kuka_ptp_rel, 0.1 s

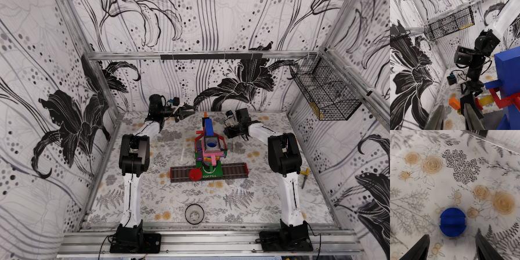R joints 13 136 103 -20 -7 -11, 570 -150 40, 55 26 -79, 44 -90 0, 58. L joints -6 137 107 35 78 13, 535 70 251, 7 -100 -1, -94 -7 -34, 25. Camera -129 58 897, 64 0 -77, -1 -100 -1

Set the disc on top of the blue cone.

R: PTP_REL {A1 0.05, A2 0.30, A3 0.00, A4 0.44, A5 0.10, A6 -0.01}
R: GRIP(57.7)
L: GRIP(26.1)
